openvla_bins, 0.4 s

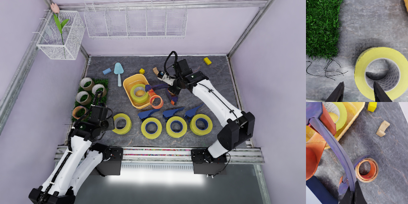R 101 -94 770, -31 0 95, 44 -89 14, 3. L -260 120 770, -2 1 100, 99 -13 2, 46. Camera 851, -3 -38 -93

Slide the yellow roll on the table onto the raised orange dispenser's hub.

128 128 128 128 128 128 0 130 138 150 127 128 128 127
